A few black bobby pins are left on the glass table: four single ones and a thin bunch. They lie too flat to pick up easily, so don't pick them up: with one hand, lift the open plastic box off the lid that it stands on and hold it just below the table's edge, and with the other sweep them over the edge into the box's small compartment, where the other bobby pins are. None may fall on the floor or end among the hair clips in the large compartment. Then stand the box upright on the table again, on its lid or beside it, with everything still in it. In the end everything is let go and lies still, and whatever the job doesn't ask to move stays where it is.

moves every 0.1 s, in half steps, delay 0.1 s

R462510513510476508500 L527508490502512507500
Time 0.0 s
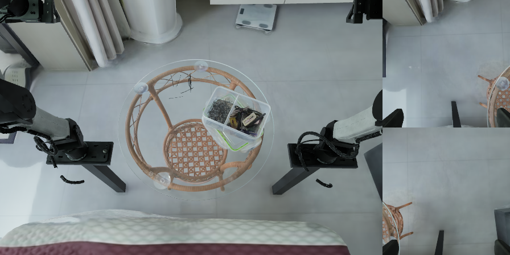C564 R618626392501588548600500497094 L397626393498587549600502500094

R425520524519452513500 L551518481504526514500
R381530534528426522490 L590528464504536514493
R351522541540408526490 L609522456508540513493
R344530545541402530488 L619522451511544512491
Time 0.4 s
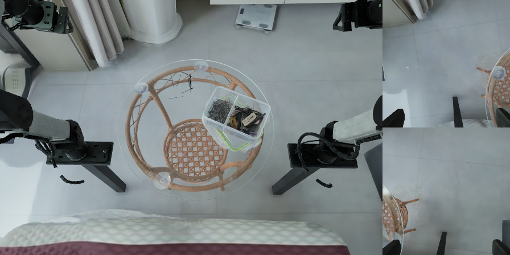C564 R609633394486586548598506517088 L407631389503589546599505484090

R343544543536400531493 L621526454510544509494
R350548534534404532490 L625538459505544510492
R353548529532406532493 L631544466501544509494
R355550526532406532490 L637544463502544507492
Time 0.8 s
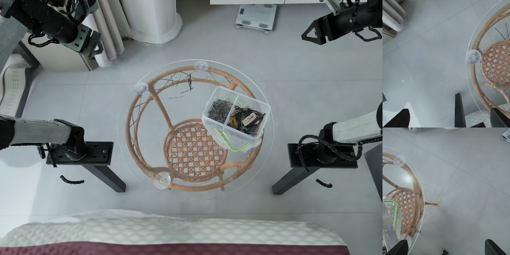C564 R587644398453577543579515560074 L431638379513590542587509452080

R352550520534406532493 L639542462503544505495
R354540521535406533490 L642542461503546505493
R358530522535408535493 L643542457503548503495
R360534517532408536490 L657532447501558498492
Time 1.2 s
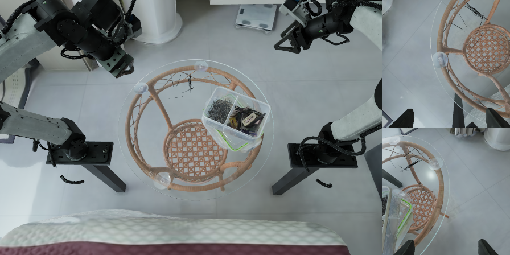C564 R566656401430568522543516589061 L454646369522592534567511427071

R362538511530408537493 L669524436498568493494
R367538496519410538490 L667526433497570495492
R376544480507412536493 L667522435497570495495
R387542473499416534490 L661522435497568495492
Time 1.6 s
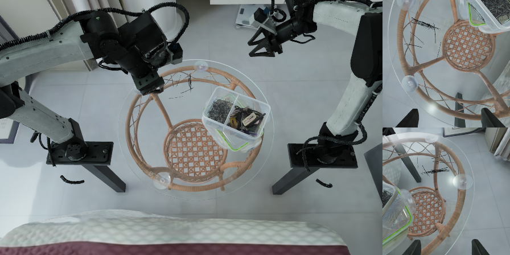C564 R545669404419558493499510599048 L477655359527594522538511408062

R394542465494418532494 L655528433496568499494
R417530470494436525494 L635536429492568506492
R439518475491454520500 L618544423489568513495
R471500480491478514500 L614546422489570515493
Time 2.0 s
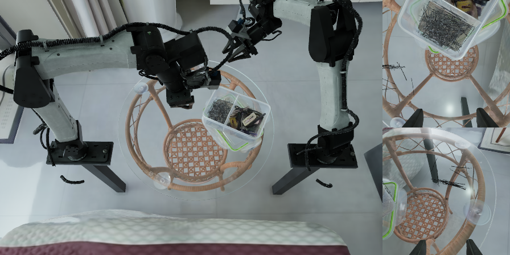C564 R529679406422553466463504593040 L497661350528595511510509401054

R486488491494492511500 L611546421488570517495
R497484489491498508500 L598546421487568521492
R497484489490500505500 L584548425488566523495
R499484491490500505500 L556538440489550520500
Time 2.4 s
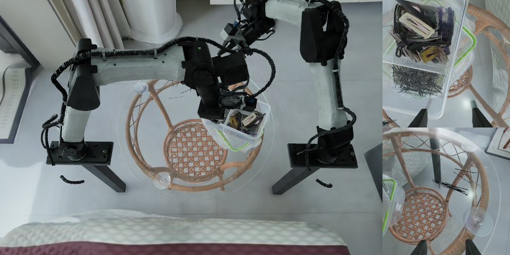C564 R526681406424552461454499589038 L523670339525597498473505404044

R499484491490500505500 L534528454492536516500
R499484491490500505500 L507514473494520513500
R499484491490500505500 L503502484496512505500
R499484491491500503500 L494496494499504504500
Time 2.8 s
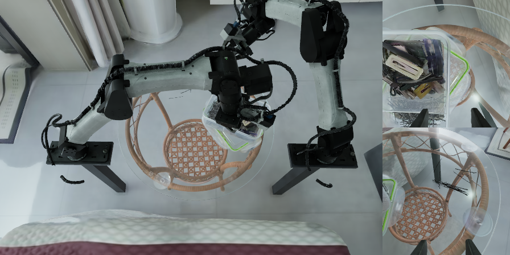C564 R526681406424552461454499589038 L533674335522597494459504409043

R501484492491502503500 L496492501500500500500
R501486492491502503500 L494492500
R501486490491502503500 L494492500
R501486490491502503500 L492492499
R501486490491500503500 L492492499
R501486490491500503500 L492492499
R501486490491502503500 L492492497
R501486490491502503500 L492492497
R501486490491502503500 L492492497
R501486490491502503500 L492492499
R501486490491502503500 L492492499
R501486490491502503500 L492492497
R501486490491502503500 L492492497
R501486490491502503500 L492492497
R501488490491500503500 L502504507502502494500
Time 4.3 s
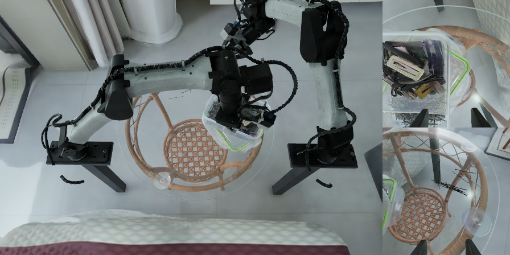C564 R525681406424552461454499589038 L533674335522597494458504409043

R501488490491500503500 L512516515504504489500
R503490492493500502500 L518528515503506486500
R502492494 L529522514504506482500
R501494496 L529534508503504486500
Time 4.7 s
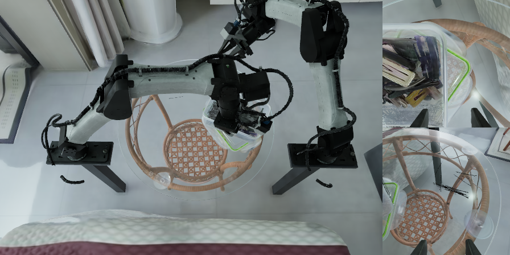C564 R525680405423550460454500589038 L532682335520598494457503410043

R501494496 L522556499502504494500
R501494496 L518556497499500497500
R503494497 L516554497498496499500
R503494497 L509540499499496502491
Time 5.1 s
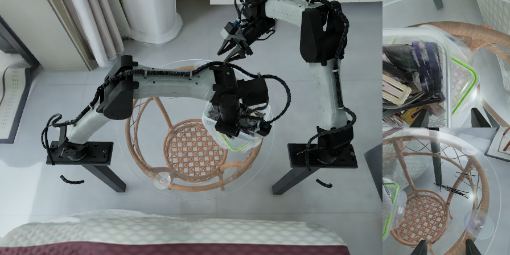C564 R525680405423550460454500589038 L534688335523597494456505410043

R501494496 L498532499498496506491
R501496498 L494524500497498508475
R503496499 L493520502498498506480
R503496499 L494518500498498506475
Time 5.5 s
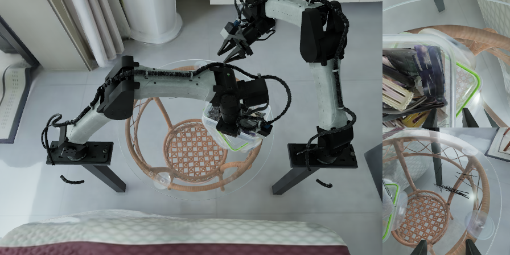C564 R525680405423550459454501589038 L535688336524597495457506410020

R503496499 L492516499498500506485
R503496499 L492516497498500506500
R503496499 L494516500500500506500
R500496500 L494512500
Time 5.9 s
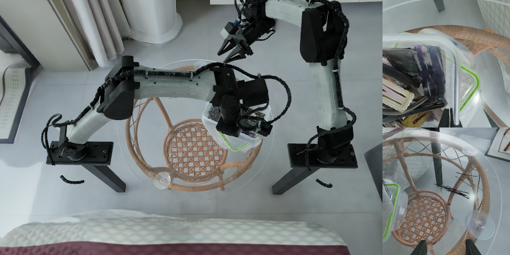C564 R525680405423549459454501589038 L535688335524597494457505410002

L494510500
L494510500
L494508500
L496508501
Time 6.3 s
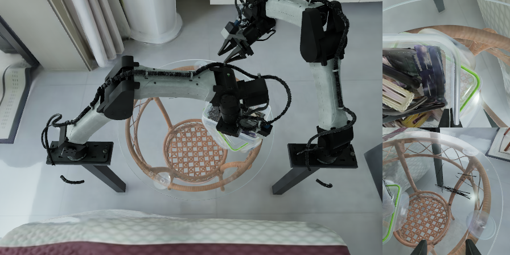C564 R526679405423549459454502589038 L535688335524597494457505410002

L496508501
L496508501
L496508501
L496508501
L496508501
L496508501
L496508501
L496508501
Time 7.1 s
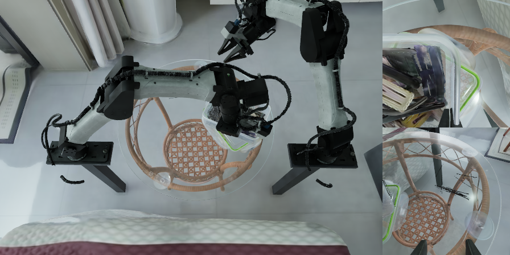C564 R526679405423549459454501589038 L535688335524597494457505410002

L496508501
L496508501
L496508501
R501506496495502496500 L497470508502500501499
R504510493493502496500 L497430514504500499499
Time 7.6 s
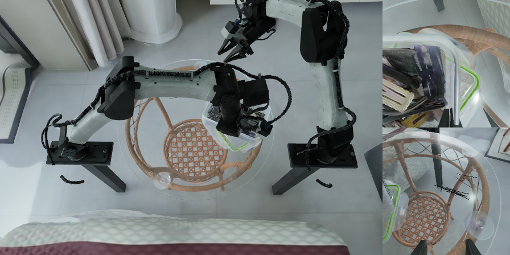C564 R526679405423549459454501589038 L535688335523597494457505410002

R504508495493502496500 L488388523508492494499
R502506494495502496500 L480354534512484489499
R501506496496502499500 L476384572512454477499
R501504498 L476408612512424464499
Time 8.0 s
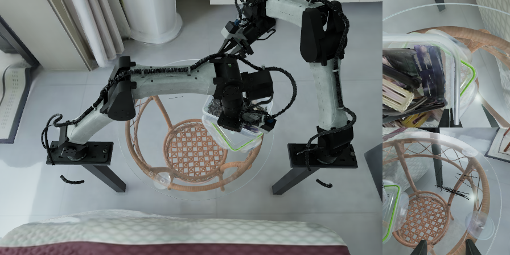C564 R526679405423549459454501589038 L534679336522597496459505409002

R501504498 L441434639511404466499
R501504498498500499500 L429440651511396468499
L419442648513394468499
L413442642511394472499
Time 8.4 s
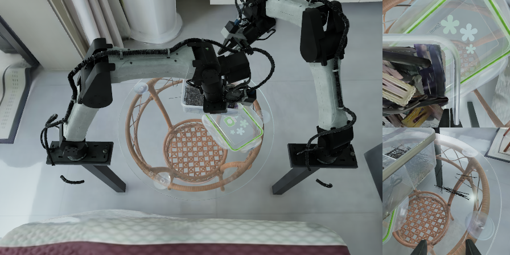C564 R526679405423549459454501589038 L519679353520598507501507400002

R500502500 L404446637513394475499
L400452636514394477499
L392456635515394480499
R501504498 L386460633516394482499
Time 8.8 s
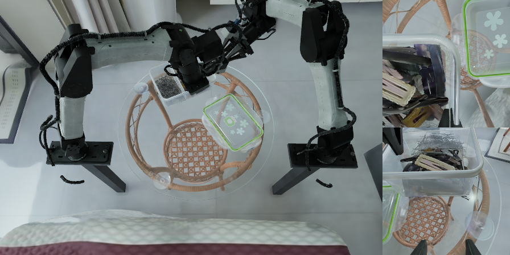C564 R525679405423549459454501589038 L502678372514598517550508414002

R501506498 L374464620514396490499
R500506500 L361468608511396497499
R500506500 L366472612511396499499
R500506500 L370478613509396503499
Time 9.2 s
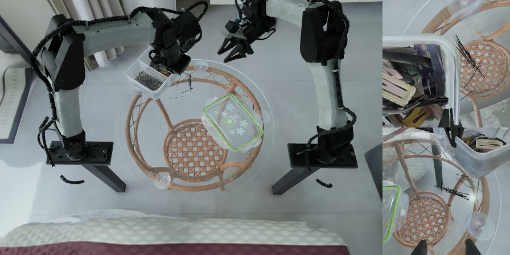C564 R526679405423549459454502589038 L484679391504597523587508451002

R500506500 L371478609509398503499
R500506500 L378480607509400505499
R500506500 L374488600506400508499
R501506498 L368492593503400509499
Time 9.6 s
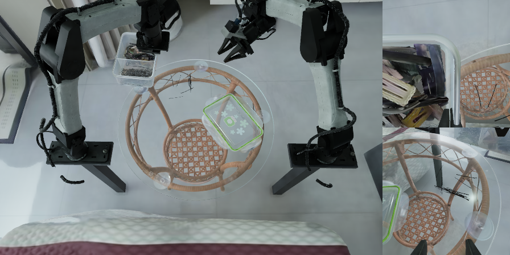C564 R525678405423549459454502589038 L466678409492597523600508501002

R501506498 L364492586500398513499
R501504498 L362490581499398515499
L381502574501410511499
L398516565503422509499
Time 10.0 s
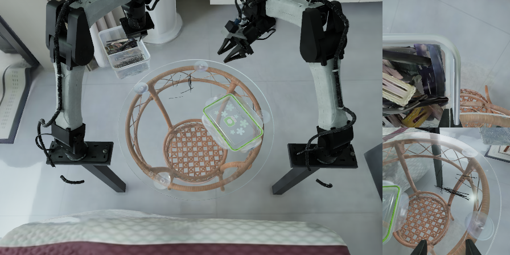C564 R525679405423549459454502589038 L448679428482597516587508550002

R477504511506522500500 L437552555509448505499
R453504522514542503500 L470582558516468501499
R442496521518552504500 L497602541517486499499
R428462533530554510500 L510616533519496500499
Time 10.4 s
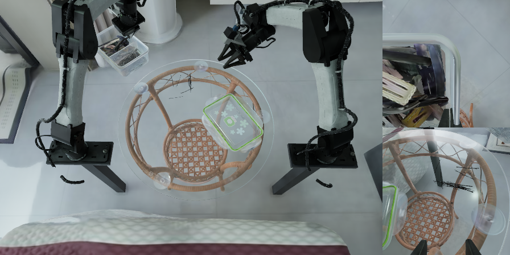C564 R525686402421549464464510593038 L439688438479597513570506571002

R422446544535562514493 L510620520514498503499
R425450547532572513493 L508616513512498502499
R431454544530572516494 L509582499507498504499
R432446547532570519500 L506552481502498507499
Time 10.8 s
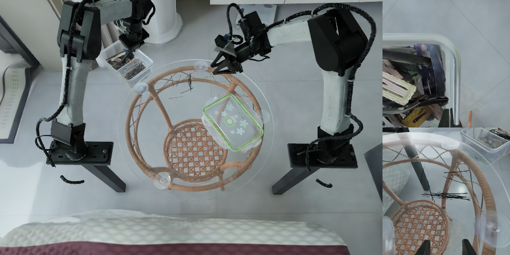C564 R517688398416552484486508599031 L440708438479597513569505572002

R442442542530562518500 L515500480507498504499
R452440537527556515500 L521466482512498502499
R471446524521536513500 L521462480512498502499
R485454512516516509500 L523454482512498502499
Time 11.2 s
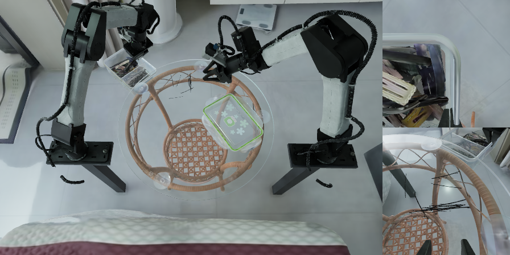C564 R509692395415553502508508599029 L442714434478597512569507572002

R494450519518510510500 L518450485511500499499
R493448521520508511500 L518452485509500499499
R493452521518506510500 L518474483500502494499
R494458519516504509500 L518494478492502491499
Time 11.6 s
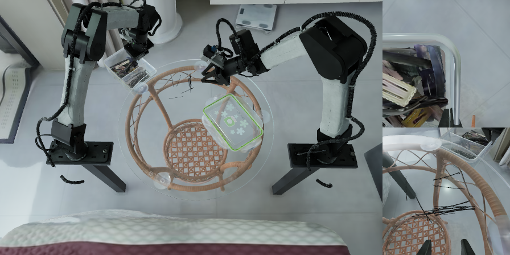C564 R508693394416554503509509599029 L442714434476596514569507572002

R494456519516504509500 L518494478492502491499
R494456519516504509500 L517492480494502492499
R494456519516504509500 L517492480494502492499
R493456521518504510500 L517492480494502492499
R493456521518504510500 L517492480494502492499
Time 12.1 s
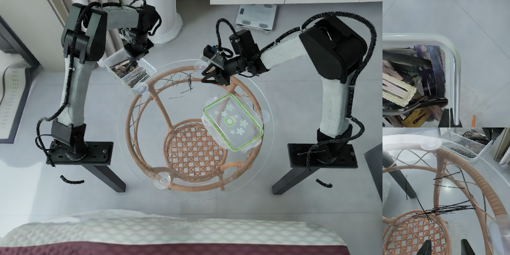C564 R508693394416554503509509599029 L442714434476596514569507572002

R491456520518504510500 L517492480494502492499
R493456521518504510500 L515492480494502494499
R493456521518504510500 L515492480494500494499
R493456521516504509500 L513492479494500494499
R493456521516504509500 L513492479494500494499
R493456521516504509500 L513492479494500494499
R493456521518504510500 L513492479494500494499
R493456521516504509500 L513492479494500494499
R494458519516504509500 L513492481494500494499
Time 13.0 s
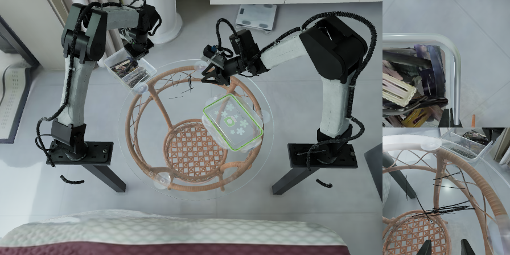C564 R508692394416554503509509599029 L443714434476596514569507572002

R494460519516504509500 L513492481494500494499
R494462519516504509500 L513492481494500494499
R494462519516504509500 L513492479494500494499
R494462519516504509500 L513492481494500494499
R494462519516504509500 L513492481494500494499
R494462519516504509500 L513492481494500494499
R495468515513504506500 L513492481494500494499
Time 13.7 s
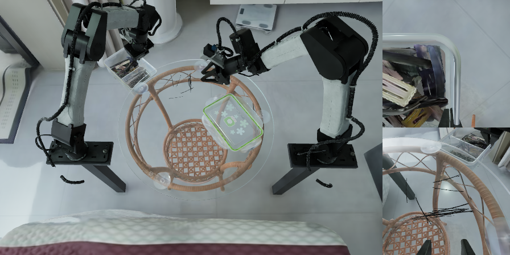C564 R508691395415552504509507599029 L443714434476596514569507572002

R497476514511504506500 L513492481494500494499
R498480512509504503500 L513492481494500494499
R498482512509504503500 L513492479494500494499
R498482512509504503500 L513492481494500494499
R498480512509504503500 L513492481494500494499
R498480512509504503500 L513492481494500494499
R498482512509504503500 L513492481494500494499
R498482512509504503500 L513492479494500494499
R498482512509504503500 L513492479494500494499
R498482512509504503500 L513492481494500494499
R498482512509504503500 L513492479494500494499
R498482512509504503500 L513492479494500494499
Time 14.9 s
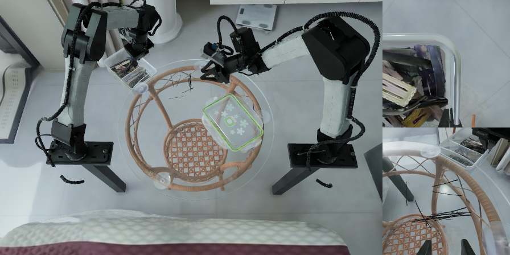C564 R508689395414551505509506599029 L443714434476596514569507572002

R499488510508504503500 L513492481494500494499
R500496506 L513492481494500494499
R503504503 L513492481494500494499
R504506501 L513492481494500494499
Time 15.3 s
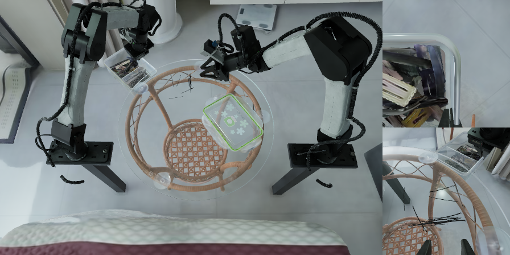C564 R507687396413549507510503599029 L443714434476596514569507572002

R504506501 L513492479494500494499
R504506501 L513492481494500494499
R504506501 L513492481494500494499
R497538501499506497500 L515488467490498492499
R491570503499508496500 L519486456487498489499
R475574511503508499500 L517488461488498492499
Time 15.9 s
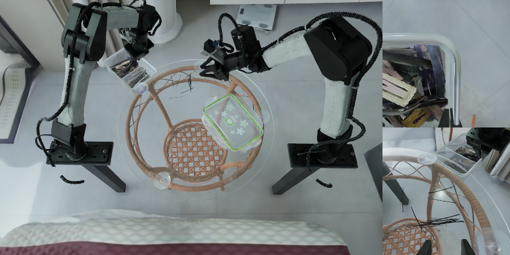C564 R507686397413548509511501599029 L443714434476596514569506572002

R465578518502506501500 L516490465488498492499
R480588498495504496500 L514490469489500494499
R494586487492502493500 L516492472489500494499
R492566491492502493500 L515492473489500494499
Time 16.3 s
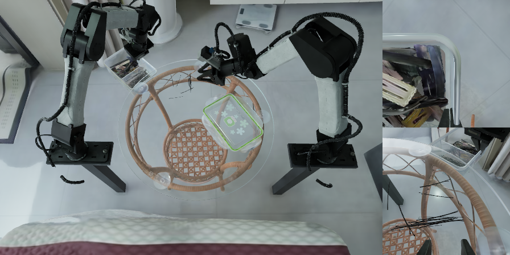C564 R505695398413548512513500599029 L443713434477596515569506572002

R488558492490502491500 L515492475491500495499
R473564485487506487500 L515492475491500495499
R459566482485508487500 L515494475491500495499
R449572477483510482500 L514494477491500495499
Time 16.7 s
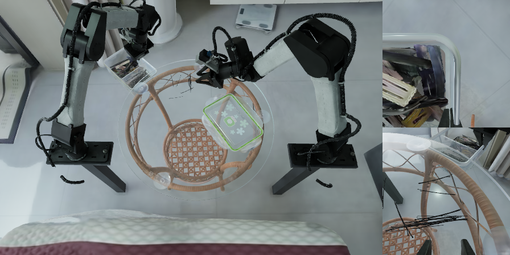C564 R504698398414549512513500599029 L443713434477596515569506572002

R449578477480510479500 L514494477491500495499
R442580483480512477500 L514494477491500495499
R438582490482514477500 L514494477491500495499
R434584497483518475500 L514494477491500495499
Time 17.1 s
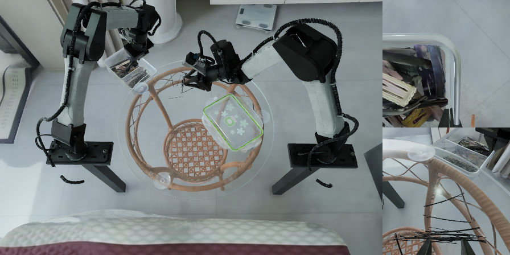C564 R491699395415551512515502599029 L443713434477596515569506572002

R435588499483518475500 L513494479491500495499
R437594505484518473500 L513494479491500495499
R441598508484518473500 L513494479491500495499
R445602513484518473500 L513494479491500495499
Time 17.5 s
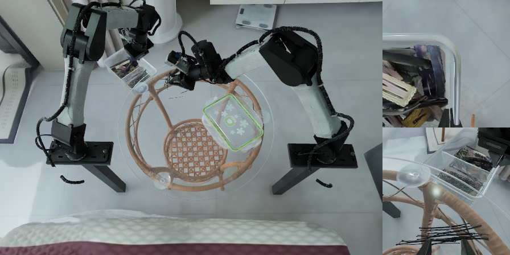C564 R476699398416551516520502598029 L443713434477596515569506572002

R449606515484518473500 L513494479491500495499
R457608509482512473500 L513494479491500495499
R464612501482508471500 L513494479491500495499
R472616497482506471500 L513494479491500495499
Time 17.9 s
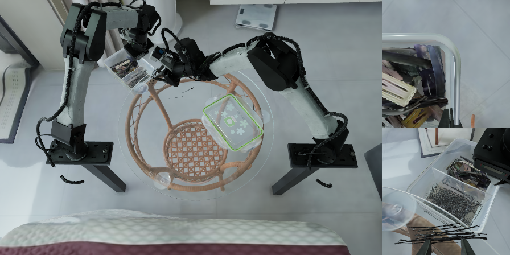C564 R463699403417551520524502597029 L443713434477596515569506572002

R475618494482504471500 L513494479491500495499
R477622492480504470500 L513494479491500495499
R477624492480504470500 L513494479491500495499
R472580497486504479500 L513494479491500495499
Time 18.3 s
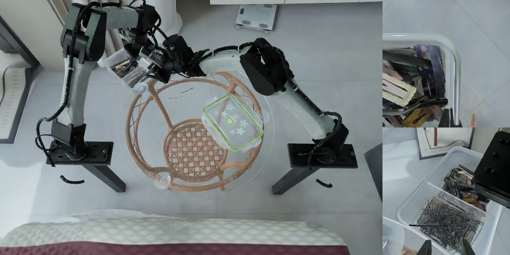C564 R454699407417552520525502597029 L443713434477596515569506572002

R466536499490502486500 L513494479491500495499
R489454501500504500500 L513494479493500496499
R509378505510506516500 L513494479491500495499
R544374483512530521500 L513494479491500495499
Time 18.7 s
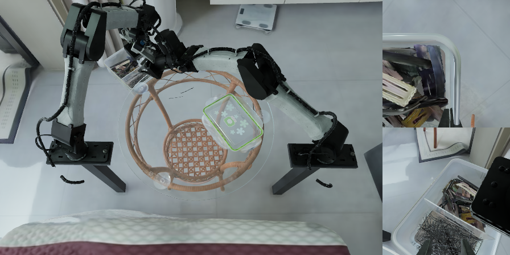C564 R450696408417552520525502597029 L443713434477596515569506572002

R556350472517552531500 L513494479491500495499
R577378452516578533500 L513494479491500495499
R589418428513592532500 L513494479493500496499
R608478409504596520500 L513494479493500496499
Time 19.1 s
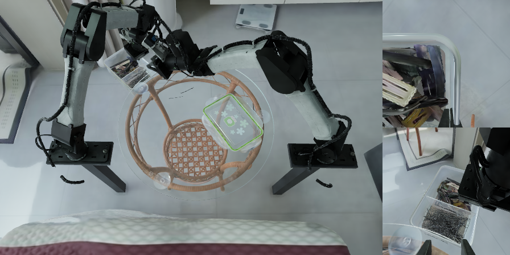C564 R462681400421547540545500589029 L443713434477596515569506572002

R625514409498598512500 L513494479491500495499
R643528419502598501495 L513494479491500495499
R658532424504598493495 L513494479491500495499
R626522437504576493500 L513494479493500496499
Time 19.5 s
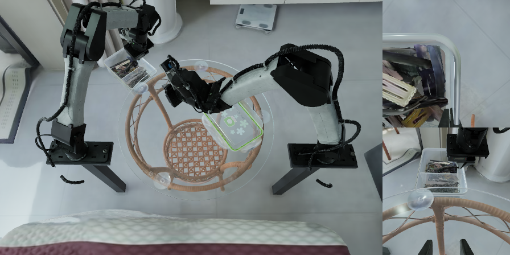C564 R479684379442548566575500566026 L443713434477596515569506572002

R598522446501556492500 L513494479491500495499
R558516471500530494500 L513494479491500495499
R532514487499514496500 L513494479491500495499
R513514500499506496500 L513494479493500496499
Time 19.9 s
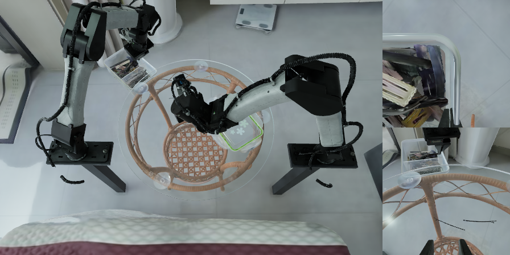C564 R488686369456549575587501550025 L443713434477596515569506572002

R499516502499502496500 L513492481493500496499
R499516502 L513494481493500496499
R499516502 L513494481493500496499
R499516502 L513494481493500496499
R499514502 L513494481493500496499
R499514502 L513494481493500496499
R501516503 L513494481493500496499
R502518501 L513494481493500496499
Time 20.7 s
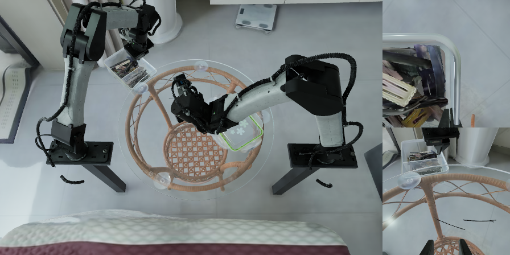C564 R488685369456549576587502549025 L443713434477596515570506572002

R502518501 L513494481493500496499
R502518501 L511494480493500496499
R502518501 L511494480493500496499
R502518501 L511494480493500496499
R504520501 L513494481493500496499
R506520500 L513494481493500496499
R506514500 L513494481493500496499
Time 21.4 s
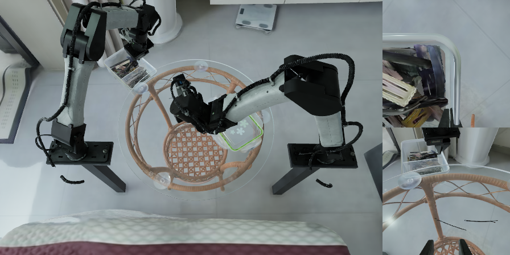C564 R487686369456549575587502549025 L443713434477596515570506572002

R504508501 L511494480493500496499
R504506501 L511494480493500496499
R504506501 L513494481493500496499
R504506501 L511494480493500496499
R504506501 L511494480493500496499
R504506501 L513494481493500496499
R504506501 L513494481493500496499
R504506501 L511494480493500496499
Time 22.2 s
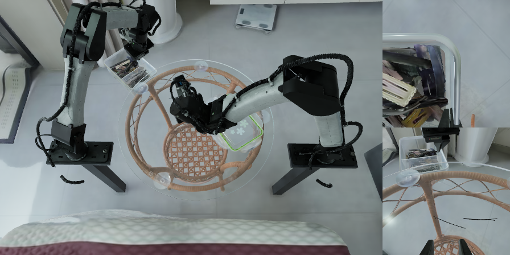C564 R488687369457550575587501549025 L443713434477596515570506572002

R502504501 L511494480493500496499
L511494480493500496499
L511494480493500496499
L511494480493500496499
L511494480493500496499
L513494481493500496499
R505526516503514497500 L507490485489502494499
R506552534506526496500 L502488488486504491499
R506566538506532496500 L501488490488502492499
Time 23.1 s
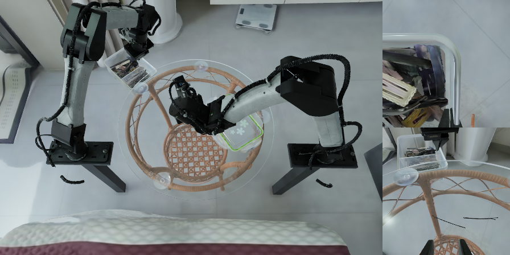C564 R487688369458550576588500548025 L443713434477596515570506572002

R513566538504534495500 L499490489491500495499
R513548525504522501500 L497492491494500500499
R508532515503512509500 L497494491
R509544505496496499500 L497494491495498503499
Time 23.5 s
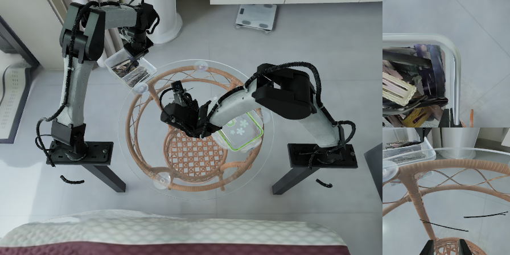C564 R486699374469549582593499536025 L443713434481597513570504571002

R509560499491484489500 L496494492
R496538511490468491500 L496494492
R480516521491454495500 L496494492
R480542527489444488500 L496494492
